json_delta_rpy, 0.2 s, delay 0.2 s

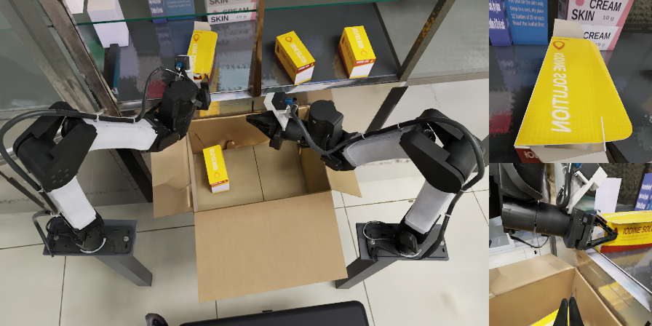R 263 0 182, 34 94 -10, 94 -34 -1, 0. L 396 149 167, 95 -15 -27, -12 -99 12, 55. Camera -257 23 976, 45 -1 -89, 1 -100 1

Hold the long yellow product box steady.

{"left": {"position": {"x": 0.4, "y": -0.2, "z": 11.0}, "grip": 0.58}}
